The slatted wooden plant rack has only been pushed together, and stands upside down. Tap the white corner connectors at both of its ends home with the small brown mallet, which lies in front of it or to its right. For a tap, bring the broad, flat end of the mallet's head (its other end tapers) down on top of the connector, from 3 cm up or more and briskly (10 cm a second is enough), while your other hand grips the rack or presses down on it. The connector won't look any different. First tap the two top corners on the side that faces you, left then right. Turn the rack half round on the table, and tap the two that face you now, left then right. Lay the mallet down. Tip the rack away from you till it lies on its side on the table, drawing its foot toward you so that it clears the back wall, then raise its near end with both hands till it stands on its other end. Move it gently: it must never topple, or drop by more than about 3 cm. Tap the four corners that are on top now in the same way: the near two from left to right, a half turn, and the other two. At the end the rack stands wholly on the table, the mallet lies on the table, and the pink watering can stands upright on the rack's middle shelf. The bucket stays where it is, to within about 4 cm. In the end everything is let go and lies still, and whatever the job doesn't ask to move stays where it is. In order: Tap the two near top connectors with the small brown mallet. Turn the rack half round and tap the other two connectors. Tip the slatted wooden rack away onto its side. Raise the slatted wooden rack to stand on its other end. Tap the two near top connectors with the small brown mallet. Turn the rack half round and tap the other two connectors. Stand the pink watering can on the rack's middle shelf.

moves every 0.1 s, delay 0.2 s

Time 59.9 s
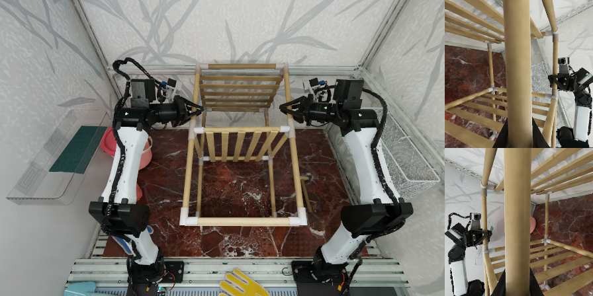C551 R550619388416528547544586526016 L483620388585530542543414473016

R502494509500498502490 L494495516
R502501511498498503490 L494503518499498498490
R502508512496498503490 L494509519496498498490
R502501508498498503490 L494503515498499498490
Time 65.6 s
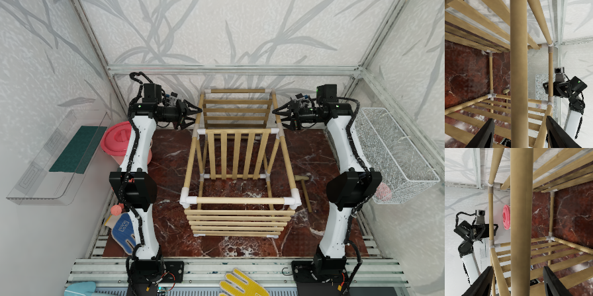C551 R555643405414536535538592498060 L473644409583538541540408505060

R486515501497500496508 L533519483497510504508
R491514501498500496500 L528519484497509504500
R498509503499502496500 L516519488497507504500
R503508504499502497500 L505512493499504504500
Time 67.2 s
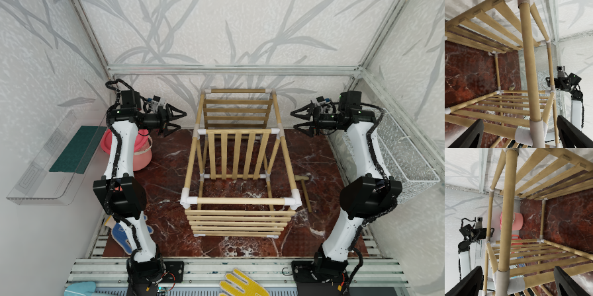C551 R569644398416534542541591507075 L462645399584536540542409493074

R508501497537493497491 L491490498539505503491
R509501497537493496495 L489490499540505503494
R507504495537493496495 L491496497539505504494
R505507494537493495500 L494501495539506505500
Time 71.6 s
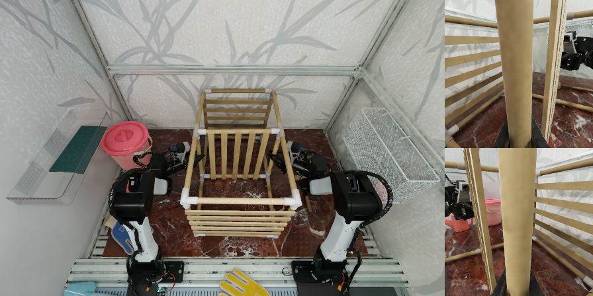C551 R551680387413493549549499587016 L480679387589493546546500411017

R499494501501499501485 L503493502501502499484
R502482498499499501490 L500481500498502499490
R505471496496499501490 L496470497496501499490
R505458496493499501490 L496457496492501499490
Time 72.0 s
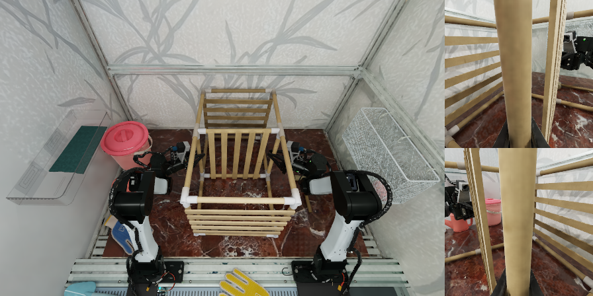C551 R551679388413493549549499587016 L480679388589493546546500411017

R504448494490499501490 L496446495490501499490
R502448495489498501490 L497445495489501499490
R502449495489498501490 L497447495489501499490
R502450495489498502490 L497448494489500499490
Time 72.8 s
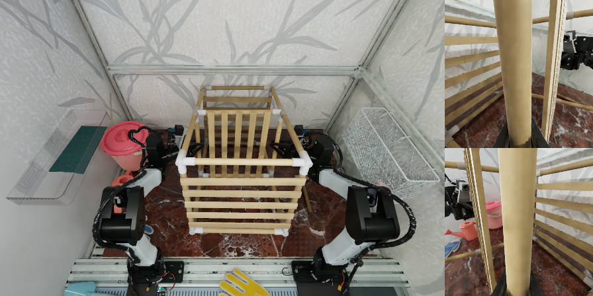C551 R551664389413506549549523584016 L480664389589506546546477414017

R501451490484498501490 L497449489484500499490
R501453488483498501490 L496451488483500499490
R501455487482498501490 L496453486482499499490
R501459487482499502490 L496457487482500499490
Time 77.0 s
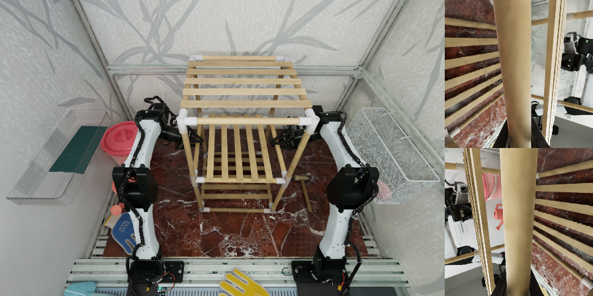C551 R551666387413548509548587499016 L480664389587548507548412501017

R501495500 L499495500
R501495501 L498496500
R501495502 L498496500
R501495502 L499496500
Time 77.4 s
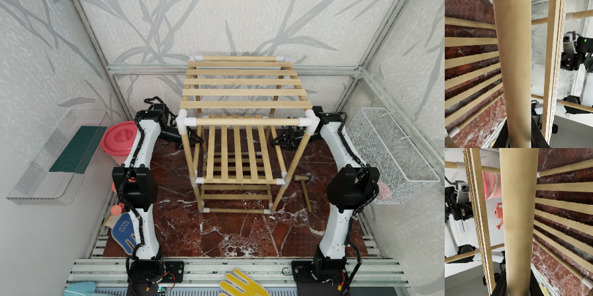C551 R551666387413548508548588499016 L480664388588548506548412501017

R501496502 L499496500
R501495502 L499496501
R501496502 L499496501
R501496503 L498496501
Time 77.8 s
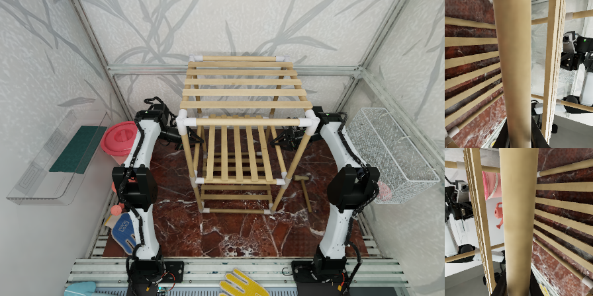C551 R551666386412548508548588499016 L480664388588547506547412501017

R501498502 L499498501
R501501502 L499501501
R500503501502500500490 L499503501
R500506502 L500506502502500500490
R501506503503500499540 L500506503502500501540
R501506504503500498540 L500505504502500501540
R501507504502501496540 L501507504502500502540
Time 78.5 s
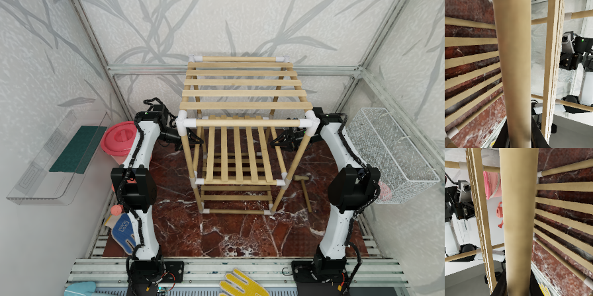C551 R551665386411544508544590500026 L480663387589545507545411500026

R495513501498500494527 L506511502499501505526
R492517500496500492520 L509515501497501506520
R492520500495500492508 L509516501497501507508
R493520500494500492500 L508516502496500507500
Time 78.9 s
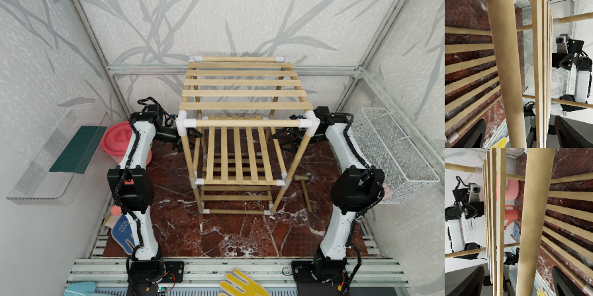C551 R554662387409540512541591505076 L477661388590541510542409497075

R496519501495501492500 L505515502496499506500
R501516503496502493500 L500514503497498505500
R509511503497503494500 L488507503498496504500
R513505502498503496500 L480498501500494502500
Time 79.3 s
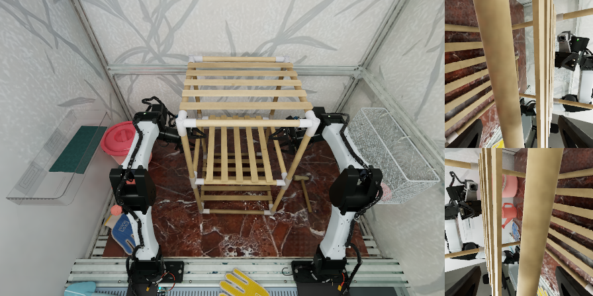C551 R551663386410542510543590504081 L480662388589544508545411497079

R519497501500504499500 L469485499503492501500
R524491499501504501500 L458476496505489500500
R529486498502505502500 L455466492508489502500
R529481496503504503500 L458462487509490503500
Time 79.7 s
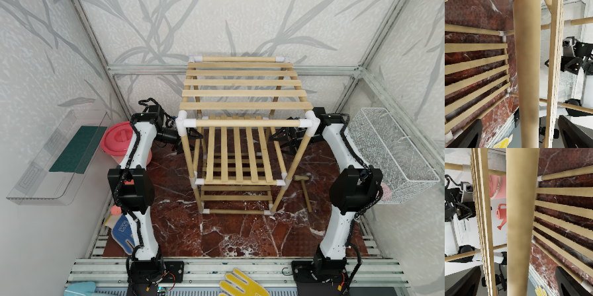C551 R553665387412545511546589501081 L474664389588547513547412500079

R526476494505503503500 L468462482512490508500
R524472493506503504500 L474461479514490513500
R523475492506502503500 L481461475516488516500
R523477490506501501500 L483463475517485518500
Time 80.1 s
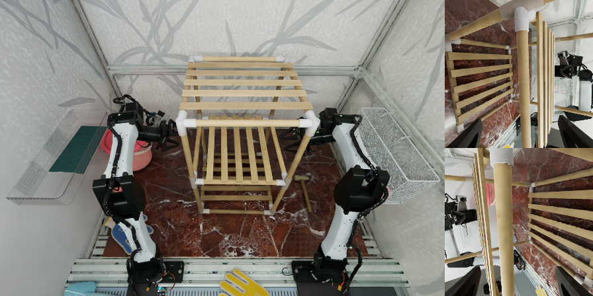C551 R563664387413546516546589498081 L461655387583549528551414500079

R519485488507500497495 L484470477516483518495
R515495487507500494495 L484473481516481517495
R512506486507500490492 L486475481517480516494
R512513486508501487495 L488476480518479516500
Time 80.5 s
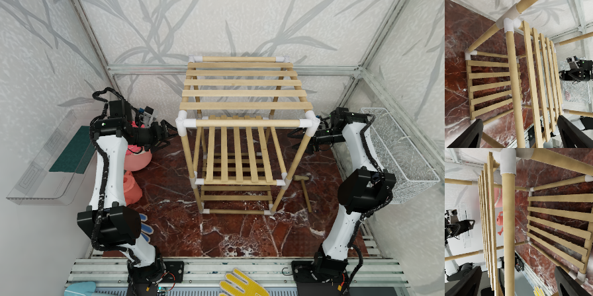C551 R570660386413546521547588500077 L457643376569556547565424494076

R515517489510502485491 L491475476520480515495
R517519492511503483494 L491473474521479515500
R519519494511503483489 L490475471522479515495
R521520496511504483492 L489477470523479515500
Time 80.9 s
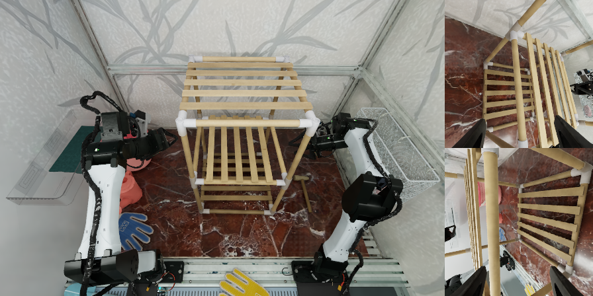C551 R571666380419554522555583501067 L456637365550556566577436496070

R522520495511504483488 L486481472524480514495
R523520495511504482492 L483483474525481514500
R523519495512503482491 L481483481527482515495
R523518496512503482495 L480482486527483515500
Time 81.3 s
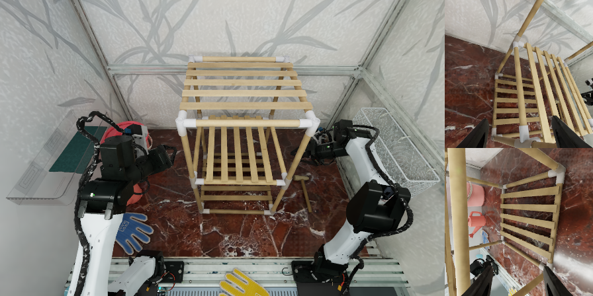C551 R575674376428564528567574503052 L456633351532547582586449495065

R523519496512503482495 L480478493529484515500
R523519496511503482500 L481478499529485516500
R522519497511503482500 L484476501530486517500
R522518497511504482500 L487473500531486517500
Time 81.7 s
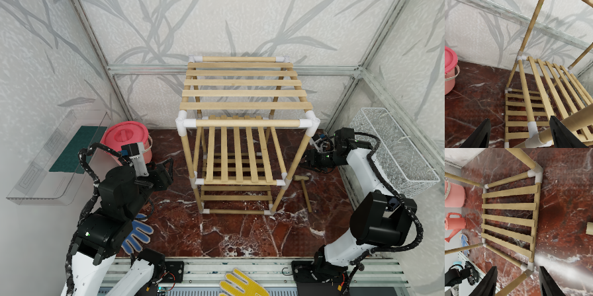C551 R580682371441573534579561506043 L455632343519527595593465491061

R522519497512504482500 L491472496531486517500
R522518497512504482500 L492473493530486516500
R523518498512504482500 L496480481526489518500
R523518499512504481500 L499487470522492519500
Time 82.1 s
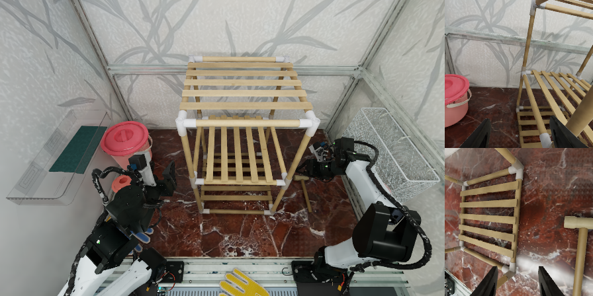C551 R584689367452578540586550506043 L456631342513508599598483489061

R523518499512504481500 L511485469517494517500
R523518499512504481500 L515482476513492514500
R523516499512504481500 L514481490509486508500
R523514499512503481500 L514484499506483503500
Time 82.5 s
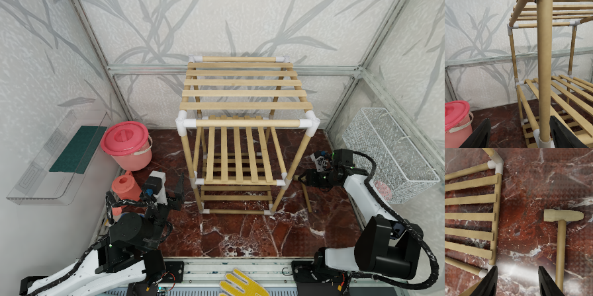C551 R588698363466582546593536504043 L465630332520489597598505481061

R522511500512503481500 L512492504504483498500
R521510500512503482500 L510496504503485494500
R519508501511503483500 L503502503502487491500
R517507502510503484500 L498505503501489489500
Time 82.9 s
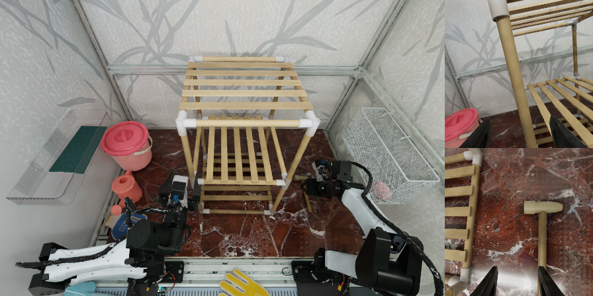C551 R593705359480583553598522502043 L475629332509484598598516494061

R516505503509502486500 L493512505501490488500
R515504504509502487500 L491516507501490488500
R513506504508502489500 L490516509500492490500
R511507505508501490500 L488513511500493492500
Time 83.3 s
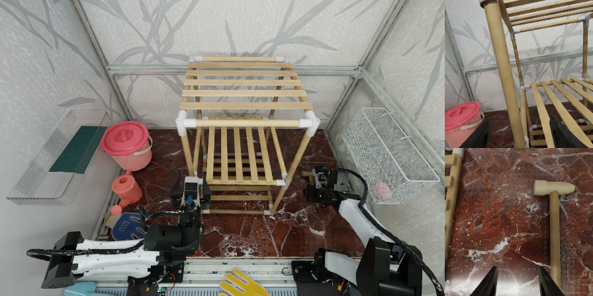C551 R597711355493582557600509500043 L478634333497484599599510505061

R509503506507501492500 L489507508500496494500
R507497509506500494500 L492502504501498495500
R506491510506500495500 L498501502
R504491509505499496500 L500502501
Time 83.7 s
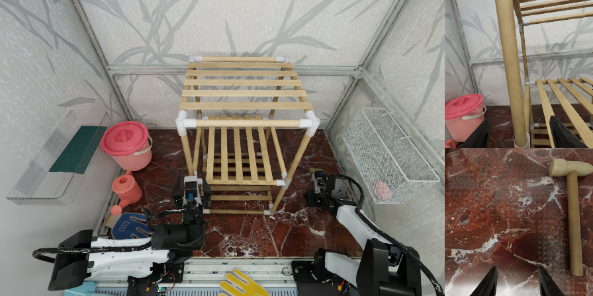C551 R598715354498581559600504499043 L476638336490485598599505511061

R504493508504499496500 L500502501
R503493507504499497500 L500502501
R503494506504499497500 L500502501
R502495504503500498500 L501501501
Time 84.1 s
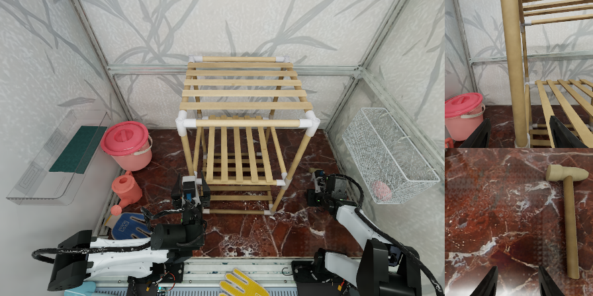C551 R599714355499580560600502499043 L476638336490485598599503511061

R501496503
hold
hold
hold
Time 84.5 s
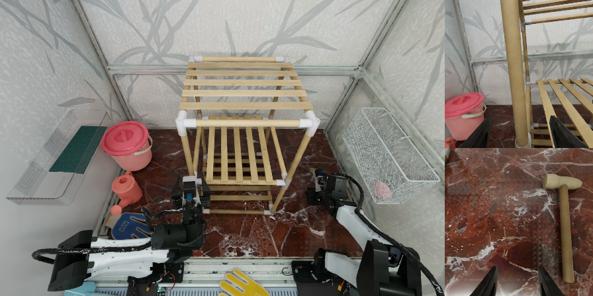C551 R600713357501578563600500499043 L476638336489485598599504511061

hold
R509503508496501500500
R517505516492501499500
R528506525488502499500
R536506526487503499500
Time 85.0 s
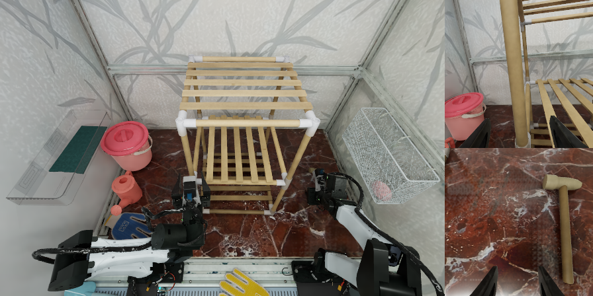C551 R600713358501579562600499499043 L476639337489485598599504511061

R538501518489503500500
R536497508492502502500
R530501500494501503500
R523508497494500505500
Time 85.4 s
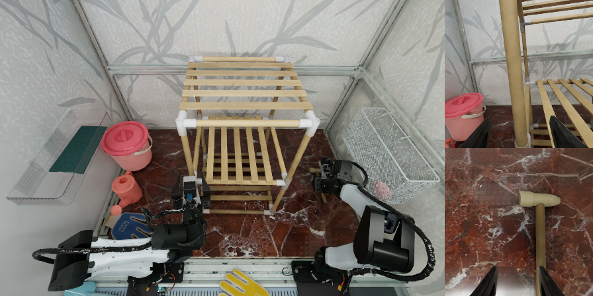C551 R612712368506583556600497495043 L476638336490484598599504511061

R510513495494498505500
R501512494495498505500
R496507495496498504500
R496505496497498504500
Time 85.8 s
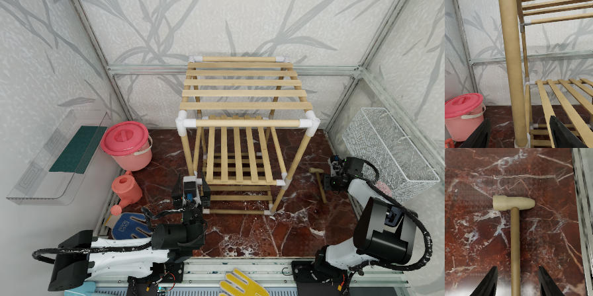C551 R621711369507584554600497492043 L476638336490484598599504511061

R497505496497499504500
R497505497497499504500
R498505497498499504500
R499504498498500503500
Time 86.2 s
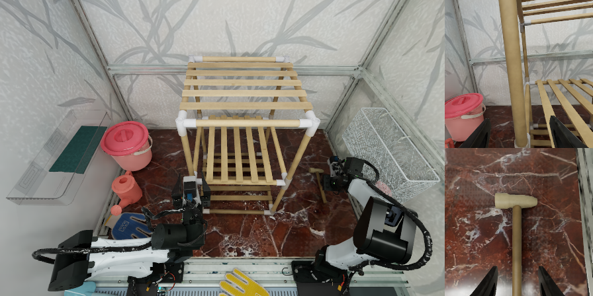C551 R620712369505585553600498494043 L476638336490484598599504511061

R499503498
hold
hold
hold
